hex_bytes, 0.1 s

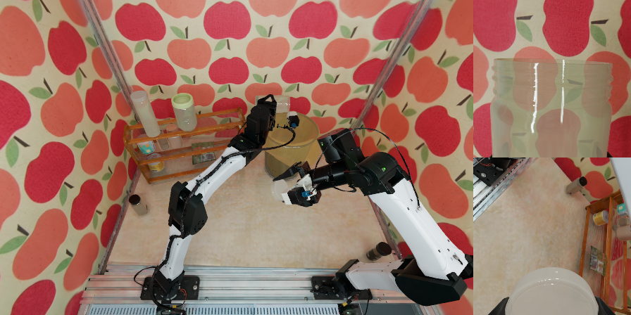R 130 507 317, -77 63 10, -39 -59 70, 63. L 124 462 656, 31 -4 95, 5 100 3, 63. Camera 883, 0 76 65, 100 0 0

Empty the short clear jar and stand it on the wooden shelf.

80080080080080080080581180A8067E17E786A840
